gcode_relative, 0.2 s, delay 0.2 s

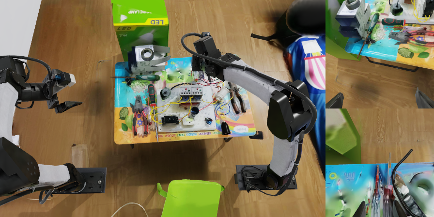R 487 -125 78, 63 4 -78, 4 -100 -2, 33. L 306 352 174, 32 -68 -66, -94 -30 -14, 91. Camera -10 52 854, 34 -2 -94, -2 -100 1

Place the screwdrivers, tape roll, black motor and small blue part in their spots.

T1 G91 G1 X0.0 Y0.3 Z0.3 A-0.1 B0.1 C-0.2 S31.6
T2 G91 G1 X0.0 Y0.0 Z0.0 A0.0 B0.0 C0.0 S91.8
